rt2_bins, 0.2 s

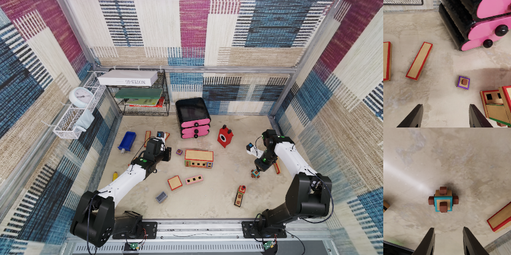R 274 -334 96, 1 -3 -100, 59 -80 3, 36. L 365 183 135, 74 -20 -64, -19 -98 9, 53. Camera -105 47 911, 63 -1 -78, -1 -100 1

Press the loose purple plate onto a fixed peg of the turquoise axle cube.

0 128 128 128 128 128 128 155 117 124 95 133 120 117 102
